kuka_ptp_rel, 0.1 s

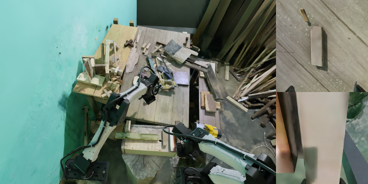R joints 42 69 34 -56 -1 40, 112 -191 171, -2 1 -100, 5 -100 -1, 30. L joints -33 150 127 -51 -3 21, 483 3 120, 27 -10 -96, -78 -60 -16, 62. Camera -125 42 1076, 56 3 -83, 7 -100 1

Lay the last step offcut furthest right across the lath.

R: PTP_REL {A1 0.03, A2 0.35, A3 -0.44, A4 0.80, A5 0.00, A6 0.10}
R: GRIP(14.0)
L: PTP_REL {A1 0.02, A2 0.05, A3 -0.07, A4 0.20, A5 0.09, A6 0.39}
L: GRIP(63.2)
